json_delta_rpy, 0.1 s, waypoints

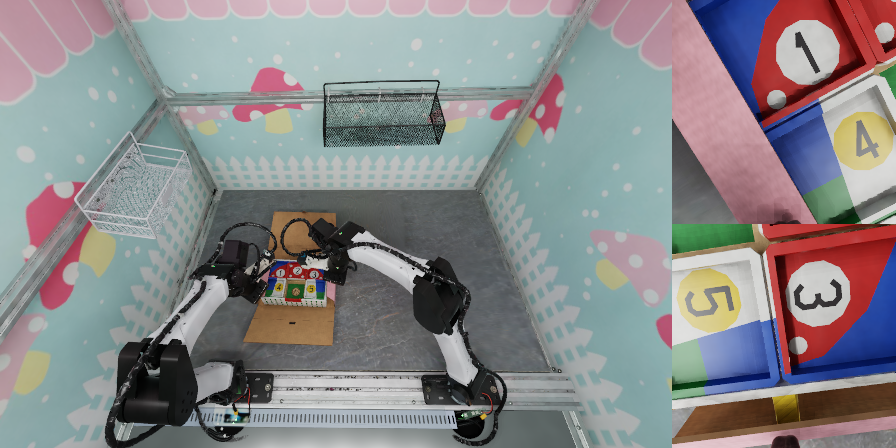R 293 44 82, 3 16 -99, 99 -17 0, 0. L 258 269 72, 28 -16 -95, -53 -85 -2, 0. Camera -89 23 881, 59 1 -80, 1 -100 -1

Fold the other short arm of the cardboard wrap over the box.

{"right": {"position": {"x": 2.4, "y": 18.0, "z": 3.9}, "rotation": {"roll": 3.5, "pitch": -0.9, "yaw": 0.2}}, "left": {"position": {"x": -16.0, "y": 1.9, "z": -18.0}, "rotation": {"roll": 0.3, "pitch": 4.3, "yaw": 0.5}}}
